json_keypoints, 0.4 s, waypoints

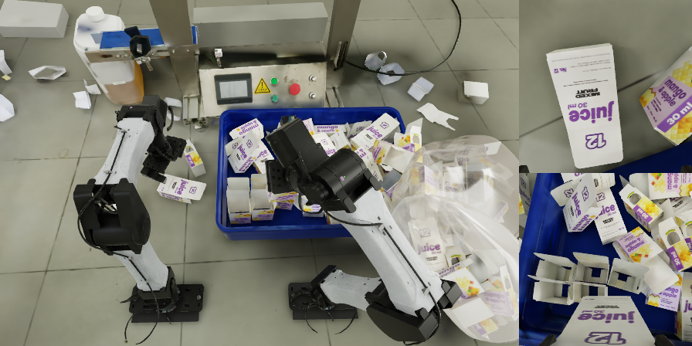R 230 -94 324, 56 12 -82, 16 -99 -4, 63. L 349 226 143, 6 -2 -100, 92 -39 6, 93. Camera -87 -17 875, 49 -3 -87, -2 -100 2
{"right": {"points": [163.3, -108.8, 422.4, 223.5, -53.0, 325.4, 236.8, -135.2, 322.3]}, "left": {"points": [342.0, 228.8, 262.5, 401.0, 204.4, 146.1, 296.7, 248.4, 139.3]}}

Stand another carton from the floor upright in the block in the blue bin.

{"right": {"points": [163.1, -125.8, 419.6, 215.0, -75.7, 315.5, 225.9, -156.1, 313.8]}, "left": {"points": [343.2, 237.3, 239.5, 398.1, 219.3, 119.8, 289.4, 254.8, 119.3]}}
